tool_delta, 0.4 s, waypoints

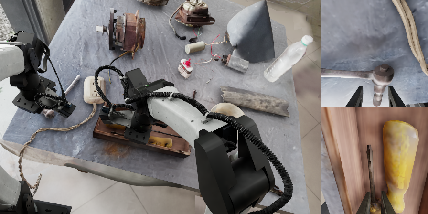R 39 686 264, -13 99 -2, 23 5 97, 16. L -240 689 338, 0 100 1, -35 1 -94, 37. Camera 717, 15 87 47, 99 -17 0

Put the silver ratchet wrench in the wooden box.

R500500500500500500499 L503505507499501500500
